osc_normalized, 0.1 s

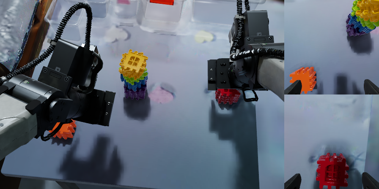R 379 -217 76, 42 -1 -91, -2 -100 0, 85. L 293 110 122, 47 -11 -88, -24 -97 -1, 86. Camera -31 -20 733, 49 2 -87, 0 -100 -2

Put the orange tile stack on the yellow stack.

[0.000, 0.000, 0.000, 0.000, 0.000, 0.000, -0.82, 0.001, 0.102, -0.057, 0.004, 0.019, 0.026, -0.83]
